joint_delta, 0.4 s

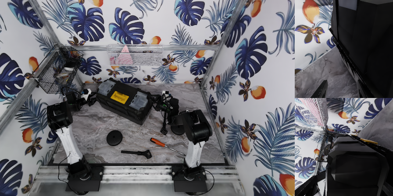R joints 14 109 46 61 -39 76, 436 -83 177, 59 80 -3, 16 -16 -97, 92. L joints 22 136 82 29 70 34, 542 355 92, 65 -75 -15, -76 -62 -17, 50. Camera -125 -60 894, 63 0 -78, 0 -100 0

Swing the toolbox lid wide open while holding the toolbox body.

R500500500500500500501 L501500497498499462499
